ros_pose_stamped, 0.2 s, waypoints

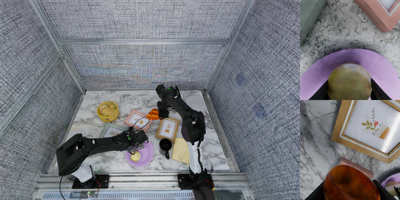R 396 -122 123, 6 12 -99, -100 -6 -6, 74. L 205 48 39, 35 -8 -93, 22 -96 17, 56. Camera -129 -41 896, 65 0 -76, -1 -100 0
right_pose: {position: {x: 0.3957, y: -0.1215, z: 0.1233}, orientation: {x: -0.727, y: 0.684, z: 0.022, w: 0.065}}
right_gripper: {position: 0.0736}
left_pose: {position: {x: 0.2051, y: 0.0483, z: 0.0392}, orientation: {x: 0.975, y: 0.124, z: 0.173, w: 0.065}}
left_gripper: {position: 0.0562}

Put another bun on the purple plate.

right_pose: {position: {x: 0.3957, y: -0.1215, z: 0.1231}, orientation: {x: -0.727, y: 0.684, z: 0.022, w: 0.065}}
right_gripper: {position: 0.0401}
left_pose: {position: {x: 0.2044, y: 0.0424, z: 0.0352}, orientation: {x: 0.975, y: 0.118, z: 0.170, w: 0.080}}
left_gripper: {position: 0.0750}
